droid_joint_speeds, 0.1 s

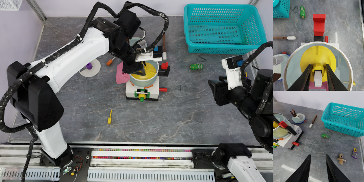R joints 2 39 37 -36 -12 -11, 251 -262 185, 76 24 -60, 30 -95 1, 36. L joints -34 113 101 -60 25 53, 327 -5 141, -3 -49 -87, -100 4 2, 37. Camera 5 -2 693, 38 3 -92, 1 -100 -3

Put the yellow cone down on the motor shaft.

[-0.58, 0.27, -0.02, 0.05, -0.18, -0.25, 0.54, 0.05, -0.03, 0.10, -0.16, 0.01, 0.04, 0.61]
